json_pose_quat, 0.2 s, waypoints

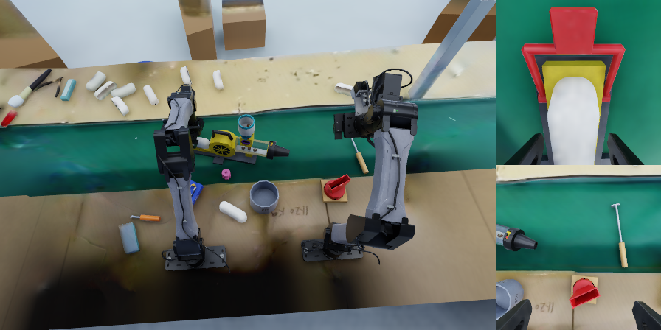R 278 -270 311, 50 1 -86, -1 -100 -1, 92. L 461 240 33, 4 1 -100, 97 -26 3, 58. Camera -193 49 982, 48 -1 -88, -6 -100 -2
{"right": {"position": [0.278, -0.270, 0.311], "rotation": [0.004, -0.965, 0.004, -0.261], "gripper": 0.092}, "left": {"position": [0.461, 0.240, 0.033], "rotation": [0.008, 0.793, 0.609, 0.016], "gripper": 0.058}}

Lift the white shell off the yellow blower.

{"left": {"position": [0.461, 0.239, 0.024], "rotation": [0.002, 0.796, 0.606, 0.008]}}
